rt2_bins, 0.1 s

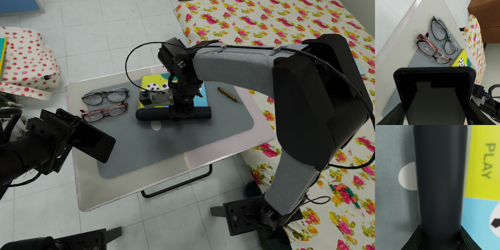R 326 -69 24, 1 17 -98, 99 -11 0, 40. L 256 191 128, 60 -35 -72, 52 -51 68, 75. Camera 52 -1 569, 38 -16 -91, -19 -98 10

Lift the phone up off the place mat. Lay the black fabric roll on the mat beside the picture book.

0 128 128 128 128 128 128 255 128 128 128 128 128 128 163
